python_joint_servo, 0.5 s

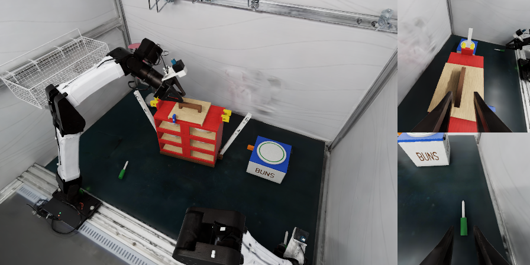R joints -79 69 24 -31 -50 -72, 164 -464 68, 78 0 -62, 1 -100 1, 37. L joints -18 114 124 -62 42 38, 421 51 313, 23 -78 -58, -95 -30 4, 38. Camera -134 -299 817, 61 30 -73, 44 -90 0
right.servo_j([-1.386, 1.201, 0.427, -0.548, -0.875, -1.262])
right.gripper.move(0.037)
left.servo_j([-0.317, 1.987, 2.158, -1.086, 0.727, 0.664])
left.gripper.move(0.038)

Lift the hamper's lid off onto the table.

right.gripper.move(0.038)
left.servo_j([-0.290, 2.111, 2.271, -1.104, 0.904, 0.798])
